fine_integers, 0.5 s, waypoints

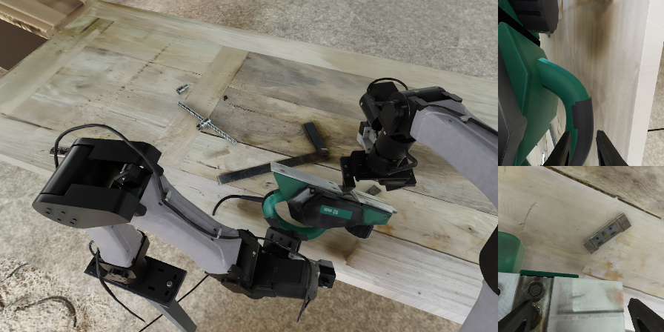R 316 -114 114, 5 1 -100, 36 -93 1, 92. L 171 8 43, 77 -21 -61, -62 -1 -78, 27. Camera -118 -1 705, 55 20 -81, 34 -94 0
31624,-11385,11375,-30872,-5742,-783,9200,17091,832,4272,-16534,18176,-10259,2696

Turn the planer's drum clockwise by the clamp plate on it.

31548,-11234,10119,-30812,-5307,-1047,9200,17201,1216,3686,-16556,18296,-10038,2648
